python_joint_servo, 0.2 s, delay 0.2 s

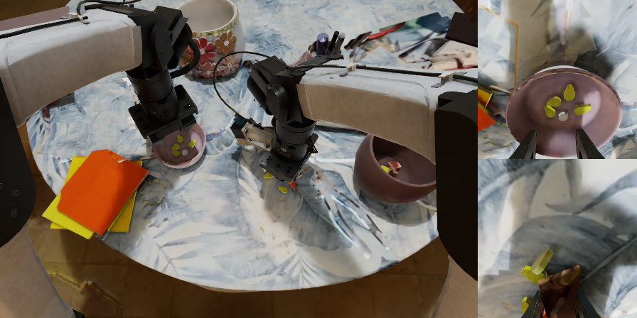R joints 31 116 78 -53 0 -29, 312 -67 14, -1 -1 -100, 86 -51 -1, 29. L joints -16 115 86 -61 0 -49, 361 150 56, 0 0 -100, 55 -84 0, 37. Camera 54 6 556, 46 3 -89, 3 -100 -1
right.servo_j([0.536, 2.030, 1.365, -0.925, 0.006, -0.505])
right.gripper.move(0.029)
left.servo_j([-0.272, 1.999, 1.500, -1.069, 0.002, -0.854])
left.gripper.move(0.037)

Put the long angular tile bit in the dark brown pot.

right.servo_j([0.495, 1.916, 1.466, -1.071, 0.005, -0.479])
right.gripper.move(0.000)
left.servo_j([-0.292, 1.942, 1.538, -1.121, -0.004, -0.601])
left.gripper.move(0.032)
